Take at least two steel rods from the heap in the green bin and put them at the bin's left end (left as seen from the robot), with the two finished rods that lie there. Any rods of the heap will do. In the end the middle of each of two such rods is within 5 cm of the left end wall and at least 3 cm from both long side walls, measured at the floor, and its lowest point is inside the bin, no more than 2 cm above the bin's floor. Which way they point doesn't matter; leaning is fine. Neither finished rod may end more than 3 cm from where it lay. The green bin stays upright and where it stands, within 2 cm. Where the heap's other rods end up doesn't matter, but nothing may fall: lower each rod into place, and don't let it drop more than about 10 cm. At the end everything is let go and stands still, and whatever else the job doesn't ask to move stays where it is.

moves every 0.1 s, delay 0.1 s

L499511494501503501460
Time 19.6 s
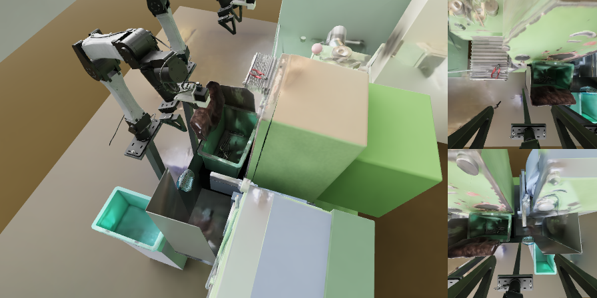C558 R471651374544589484468498405092 L510653496544589485471498404092

L499521488503506502460
L499531481504510503460
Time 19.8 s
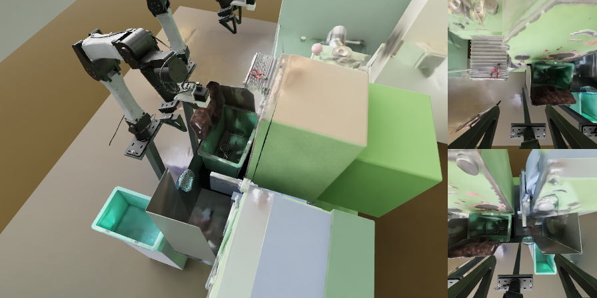C558 R471651374544589484468498405092 L510655495541590485470498405064

L500531478505511500463
L501527480505511498472
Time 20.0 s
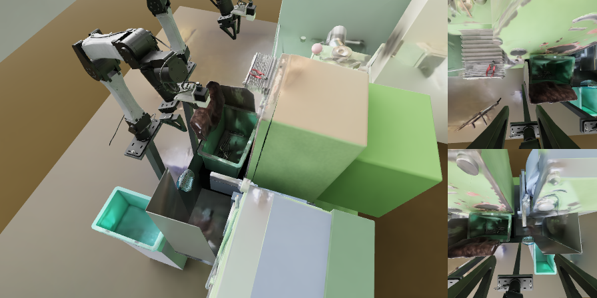C558 R471651374544589484468498405092 L509662492535592485465498406035

L502526481505511497490
L503525481504511496500
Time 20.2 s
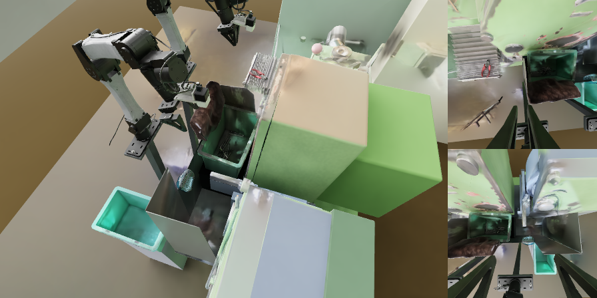C558 R471651374544589484468498405092 L508670487531594485458499409017

L503527480504512496500
L504518484503510495500
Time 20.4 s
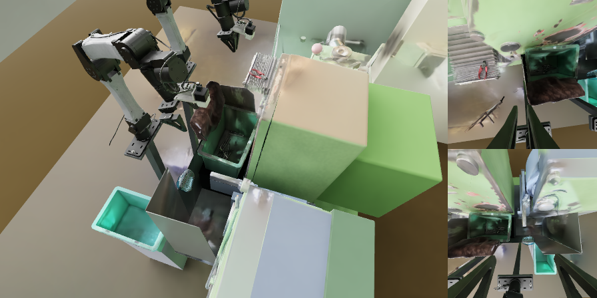C558 R471651374544589484468498405092 L508675485529595485454500411017

L505518483504510496500
L505522481504511496500
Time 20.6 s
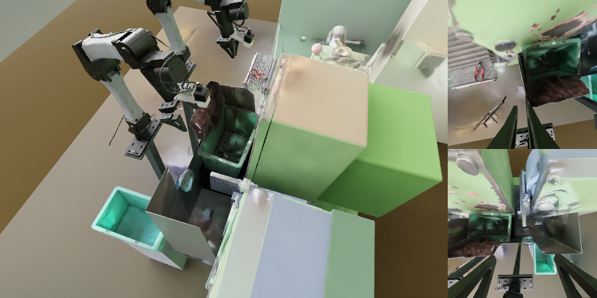C558 R471651374544589484468498405092 L507679482528595485449501414017

L503532478505513499500
L503528484504510500500
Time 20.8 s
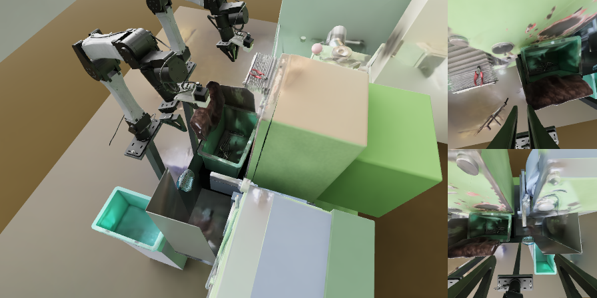C558 R471651374544589484468498405092 L507683479528595485444503417017

L505529483505510500500
L505530481505510499500
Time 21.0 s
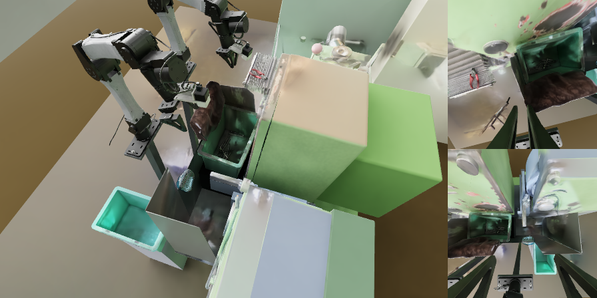C558 R471651374544589484468498405092 L507689476525596486439504421017

L503536477505513500500
L503530483504510500500
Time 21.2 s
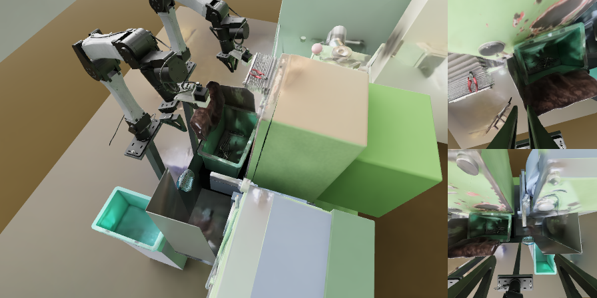C558 R471651374544589484468498405092 L506693474523596487436505424017

L504529483504510500500
L505530481505511500500
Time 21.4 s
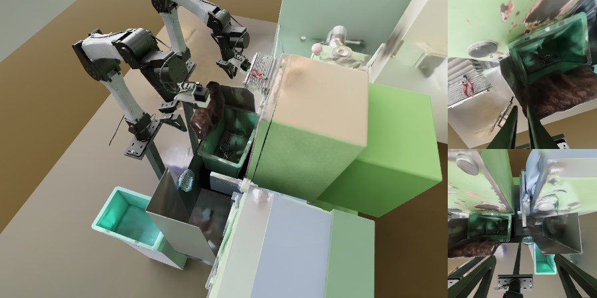C558 R471651374544589484468498405092 L506699471521597488431506428017

L503537477506513501500
L501532483505510501500
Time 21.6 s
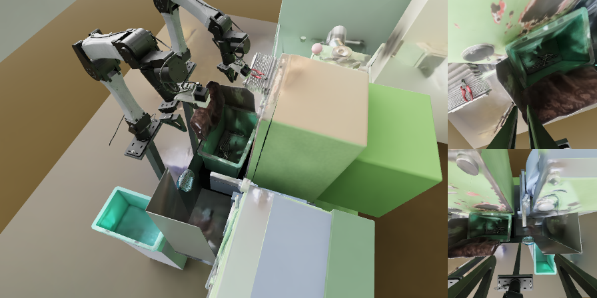C558 R471651374544589484468498405092 L506705467518598489427506432017

L501531483504510501500
L502531482504511501500
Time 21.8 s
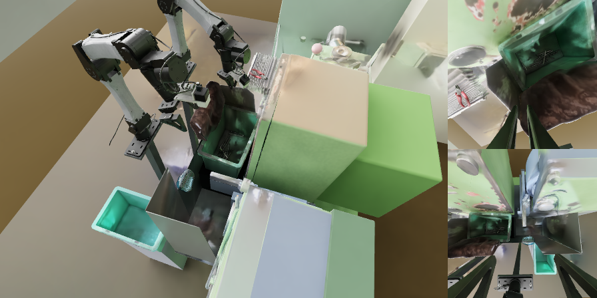C558 R471651374544589484468498405092 L506709465516598490424506435017

L501538478505513502500
L499532483505511502500
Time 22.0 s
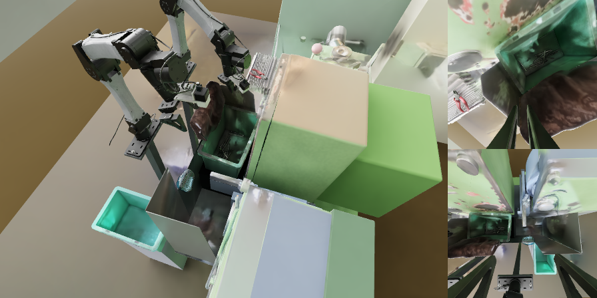C558 R471651374544589484468498405092 L506713462515598491421506439017

L499532484505511501500
L500532482505511501500
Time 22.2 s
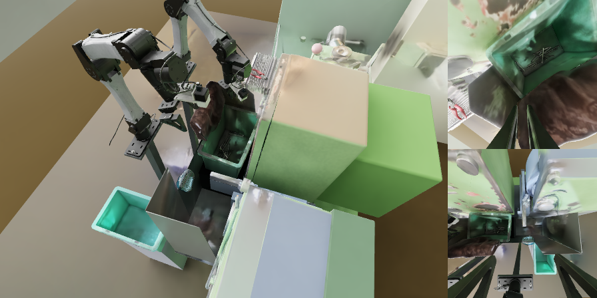C558 R471651374544589484468498405092 L506719459512599492417506444017

L499539479506513502500
L499532484505511502500
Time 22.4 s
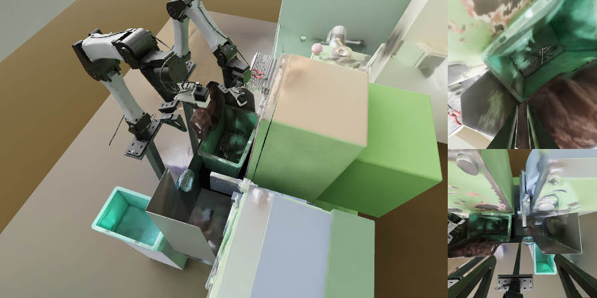C558 R471651374544589484468498405092 L505724457511599494415506448017

L502529482504511501500
L506527478503512500500
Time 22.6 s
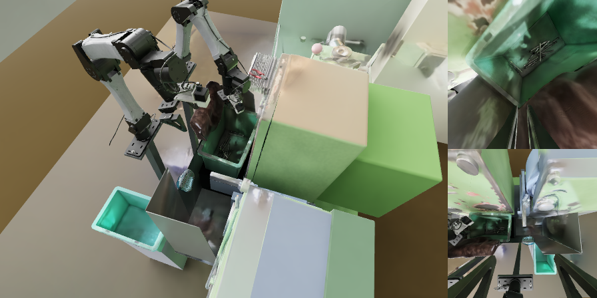C558 R471651374544589484468498405092 L503731455507600497412505453017

L505533473504513501500
L504527478503511501500
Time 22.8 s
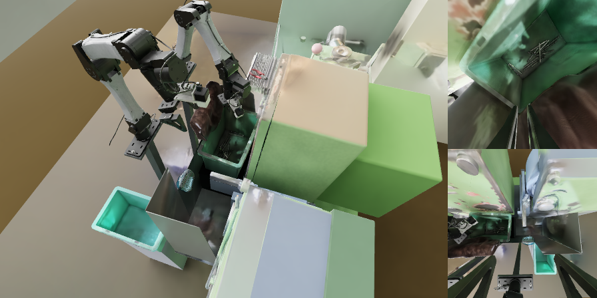C558 R471651374544589484468498405092 L504736452506600498409505458017

L503527479504511501500
L504528478504512501500
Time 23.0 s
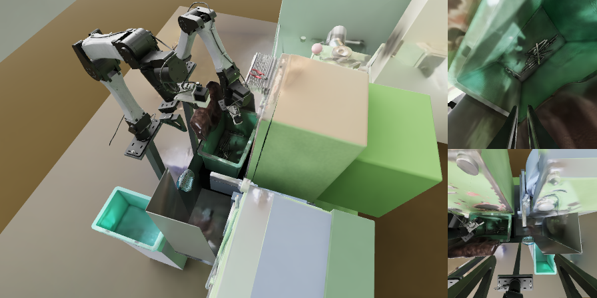C558 R471651374544589484468498405092 L503741449504600500407504463017

L503534475505514502500
L500529481504512502500
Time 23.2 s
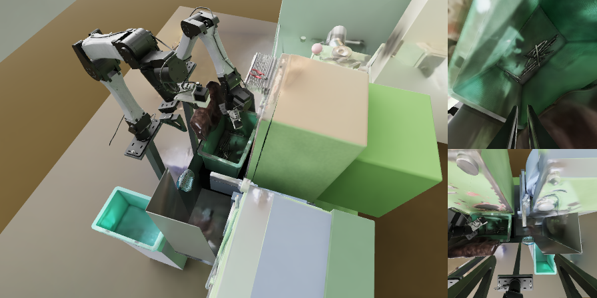C558 R471651374544589484468498405092 L504746445504600501405504468017

L499527484505511502500
L500525484504510501500
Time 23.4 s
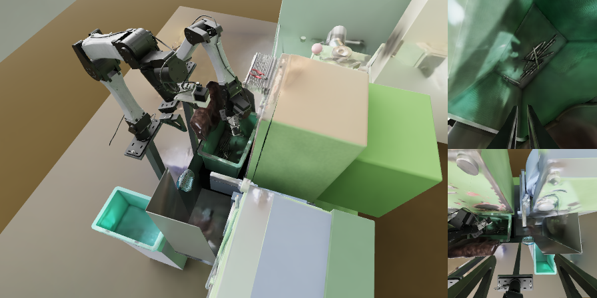C558 R471651374544589484468498405092 L504751442502600503404503474017

L501525483504510501500
L498524487505509502500
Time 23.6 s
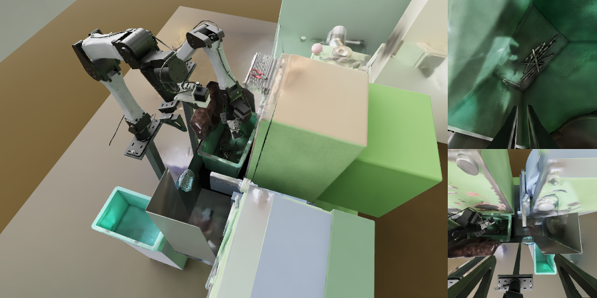C558 R471651374544589484468498405092 L504755439502600504403503478017

L498517492504508502500
L499514493504507502500
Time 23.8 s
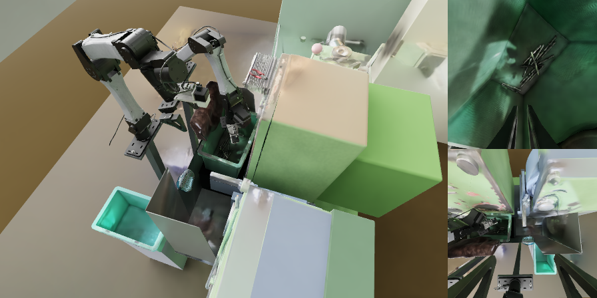C558 R471651374544589484468498405092 L504758437501600505402502481017

L498512495504506502500
L497513496504505502500
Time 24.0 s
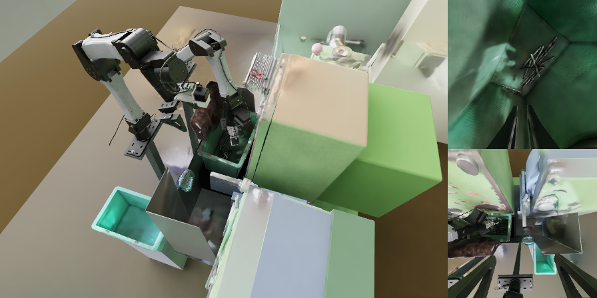C558 R471651374544589484468498405092 L505760436501600505401502484017

L494513499505505503500
L494512499505505503500
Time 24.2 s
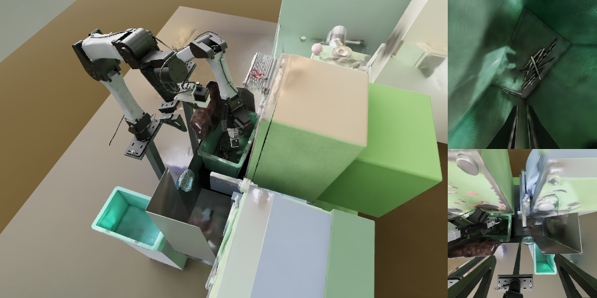C558 R471651374544589484468498405092 L505761435501600505401502485017

L495511499505505502500
L495511499505505503500
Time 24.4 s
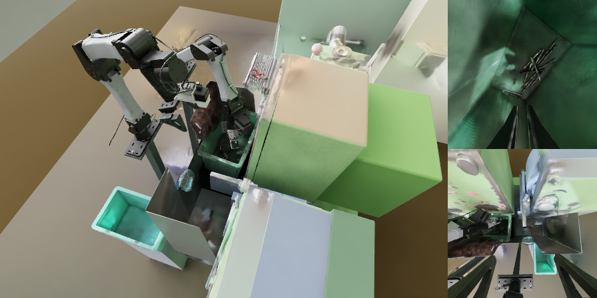C558 R471651374544589484468498405092 L505763434501600505401502487017

L494509502505504503500
L494507504505503503500
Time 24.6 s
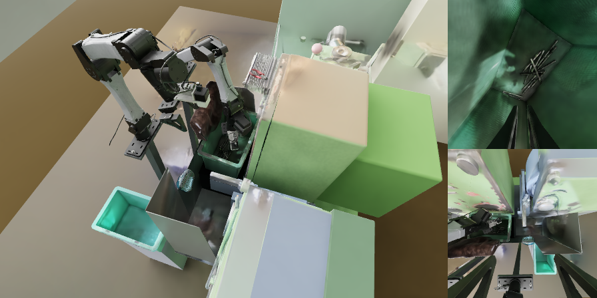C558 R471651374544589484468498405092 L505764433501600505401502488017

L492505506506503503500
L493504506505502503500
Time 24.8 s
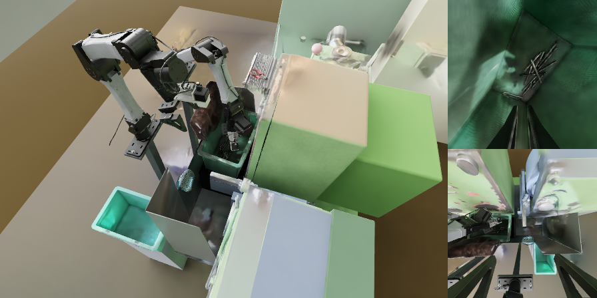C558 R471651374544589484468498405092 L505764432501600505401502488017

L492504506505502503500
L492504507505502503500
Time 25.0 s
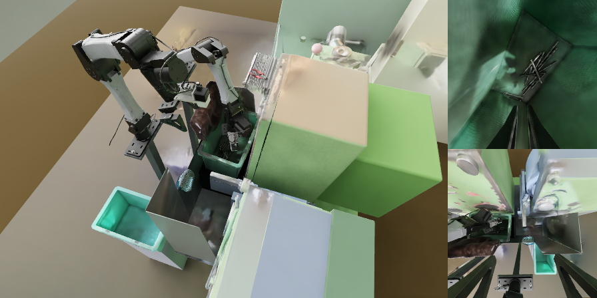C558 R471651374544589484468498405092 L505765432501600506401502489017

L494502507504501502500
L497501504503501501500
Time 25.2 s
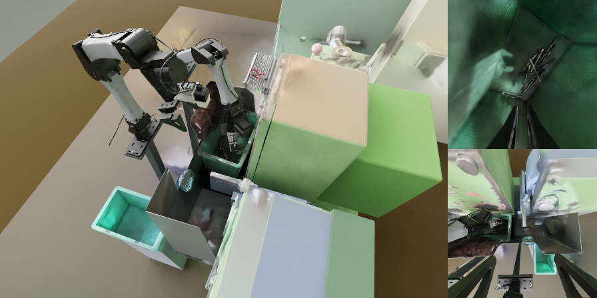C558 R471651374544589484468498405092 L504765433500600508400501490017

L499500502
hold
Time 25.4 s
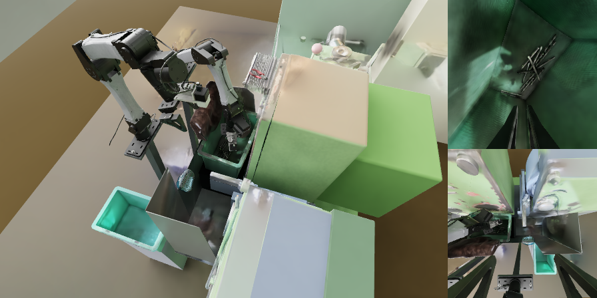C558 R471651374544589484468498405092 L504765434499600510400500491017

hold
hold
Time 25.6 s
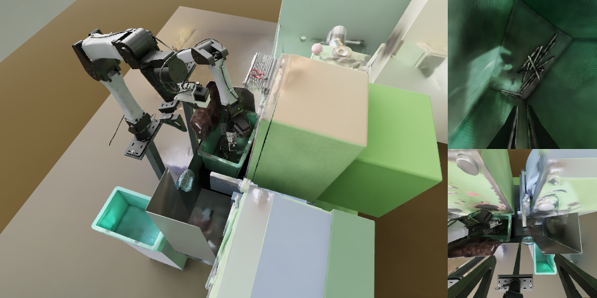C558 R471651374544589484468498405092 L504765434499599510400500491017

L496510498500495501509
L493519496501491501509
L489532494501485502505
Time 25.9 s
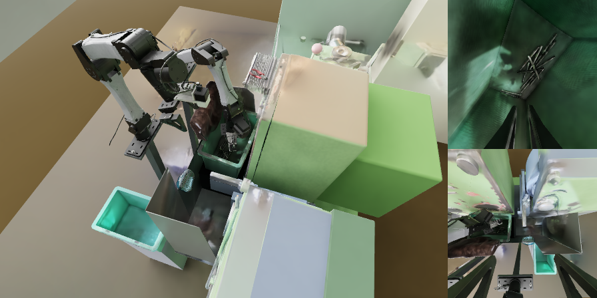C558 R471651374544589484468498405092 L503768434499599511401500490024

L488539492501480501500
L486539491500477501500
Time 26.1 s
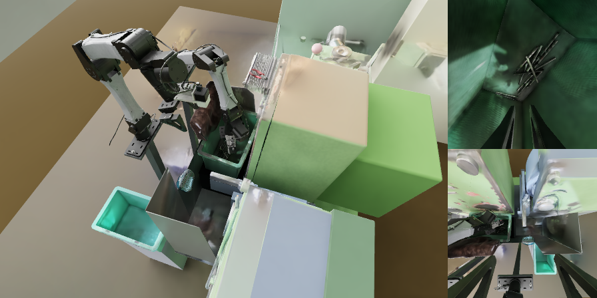C558 R471651374544589484468498405092 L501772434497599514401499485025

L486537489499475500500
L486532490498475502500
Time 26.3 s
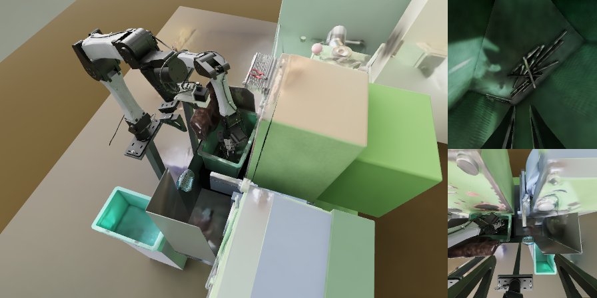C558 R471651374544589484468498405092 L498779435494598518403499476025

L487528491496475503500
L491519491495480503500
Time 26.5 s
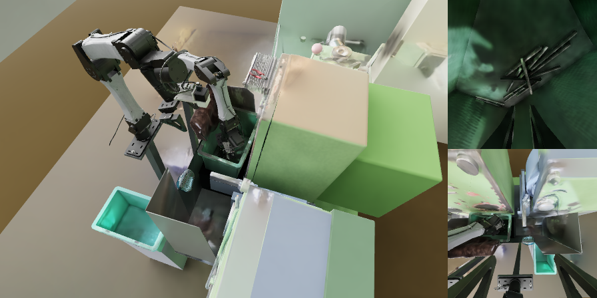C558 R471651374544589484468498405092 L495784435492598519406499467025

L494516493495481504500
L497515493495482505500
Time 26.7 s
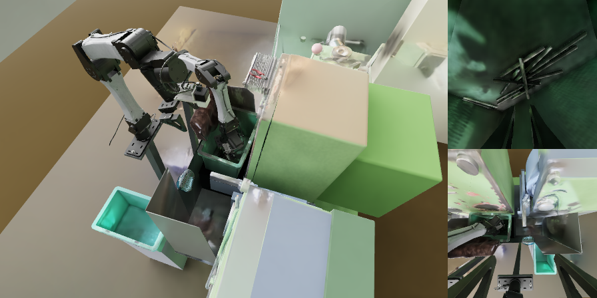C558 R471651374544589484468498405092 L493788436489597519409498458025

L498515494495484505500
L498514495495487504500
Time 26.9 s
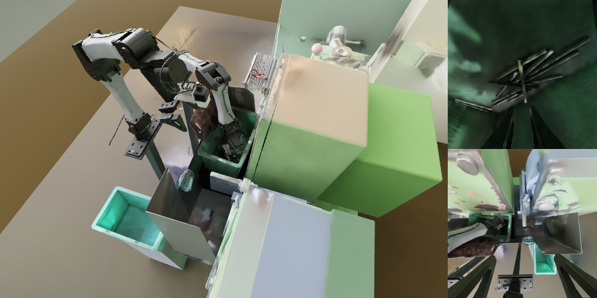C558 R471651374544589484468498405092 L492790435487597519411497455025

L499512496495490503500
L501510495495492502500
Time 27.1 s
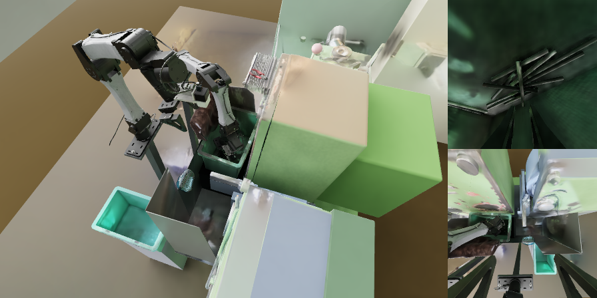C558 R471651374544589484468498405092 L491792436485597519413496451025

L502509493495493501500
L503510493495494501500
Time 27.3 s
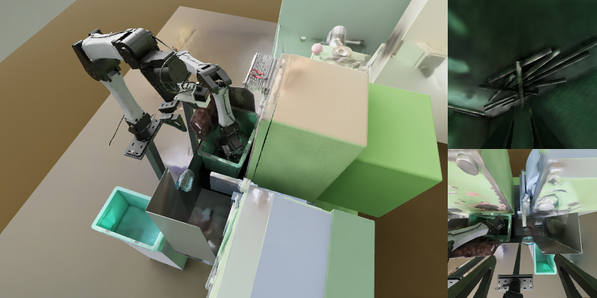C558 R471651374544589484468498405092 L491793436484597519413495450025

L502510493495494501500
L502509494495494501500
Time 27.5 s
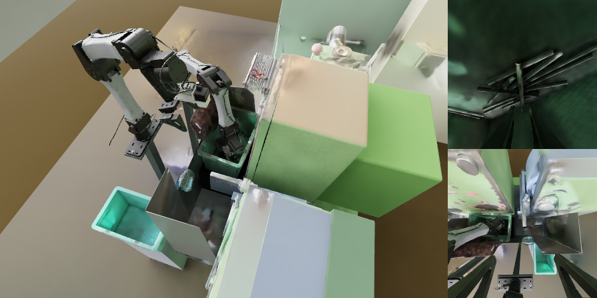C558 R471651374544589484468498405092 L491794436484597519413495450025

L502506494495494501500
L503503493494495501500
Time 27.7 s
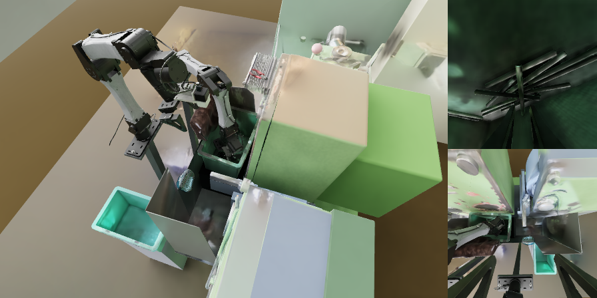C558 R471651374544589484468498405092 L491795437484597519414495450025

L503502493494495501500
L503502493495495501500
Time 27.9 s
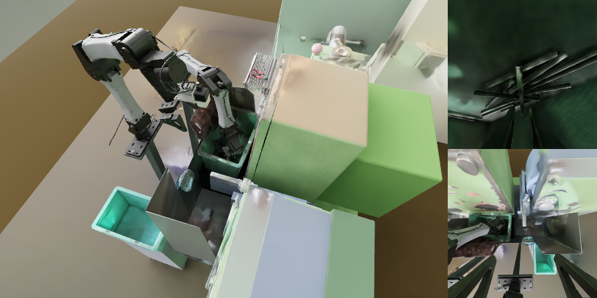C558 R471651374544589484468498405092 L491796436484597517414495450025

L502502496496495501500
L501501498497497501500
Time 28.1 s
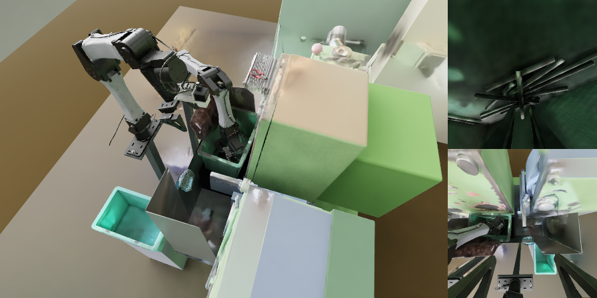C558 R471651374544589484468498405092 L491796435483597515415494448025

hold
hold
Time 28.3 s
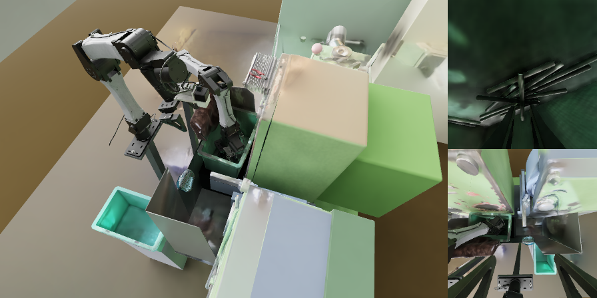C558 R471651374544589484468498405092 L492796434483598513416492447025

L497500502
L497500503
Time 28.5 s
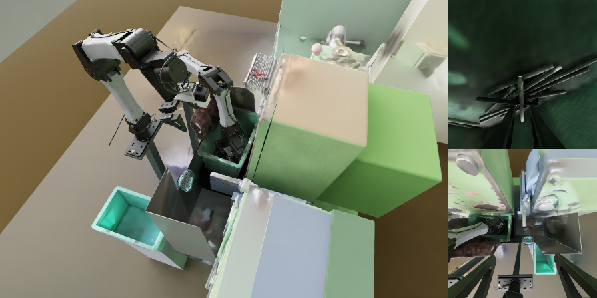C558 R471651374544589484468498405092 L492796434483598512416492446025

L498500503
L499500502
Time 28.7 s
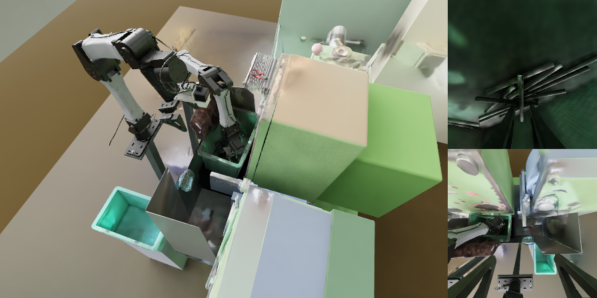C558 R471651374544589484468498405092 L492796434482598512416492446025

hold
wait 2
L500499501501500500475
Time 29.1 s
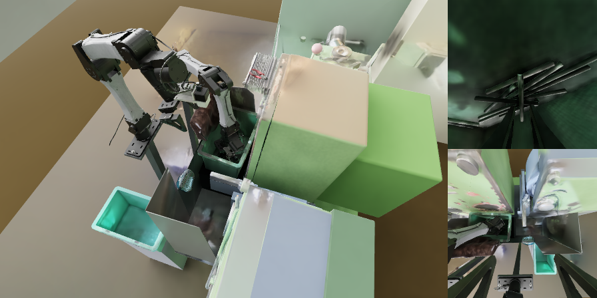C558 R471651374544589484468498405092 L492796435482598512416492446025

L499499501501500500475
L500499501501500500491
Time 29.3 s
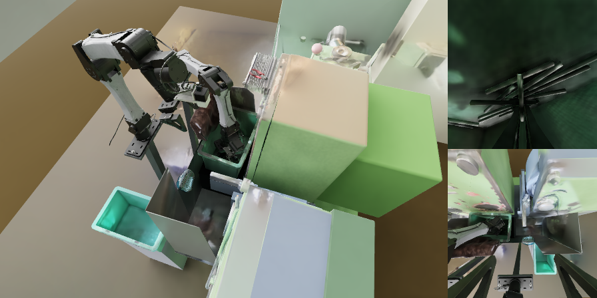C558 R471651374544589484468498405092 L492796435482598512416491446006

L500499501501500500495
L500499501501500500495
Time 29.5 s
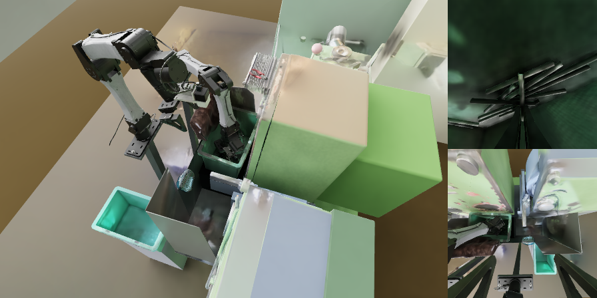C558 R471651374544589484468498405092 L491796435482598512416491446006

L500499501501500500495
L502494498500500499495
L505488495499500498495
L506478495
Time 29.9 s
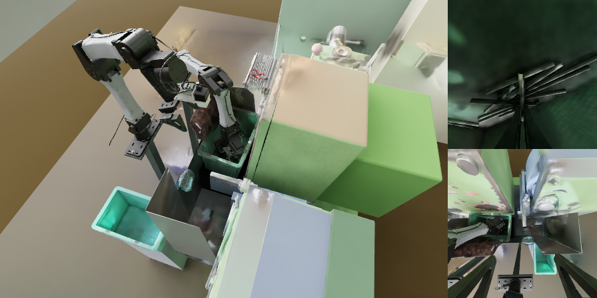C558 R471651374544589484468498405092 L491796435482598512416491446006

L507469494
L506472495
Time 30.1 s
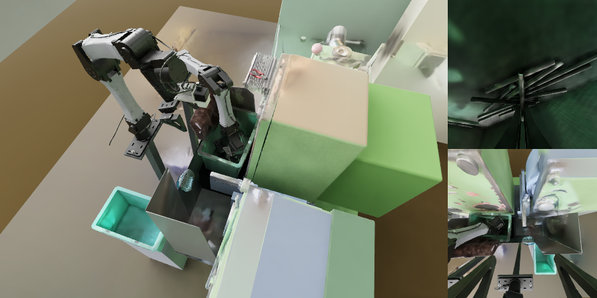C558 R471651374544589484468498405092 L491796435482597513416491446006

L508477492499500498495
L507484493
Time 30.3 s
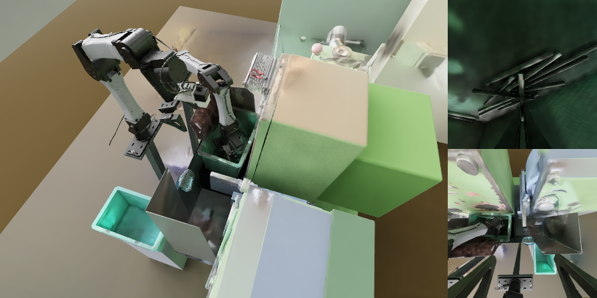C558 R471651374544589484468498405092 L490794436481597514416491446006

L506488495500500499495
L506488495
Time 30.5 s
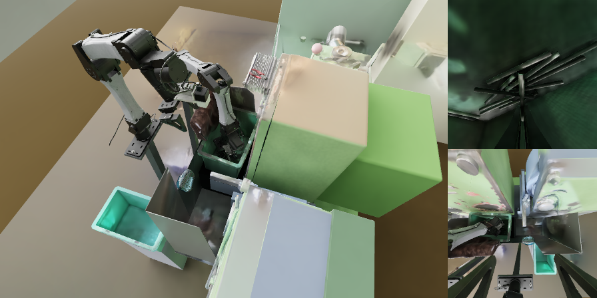C558 R471651374544589484468498405092 L490793436481597514416491446006

L506488494
L507488493
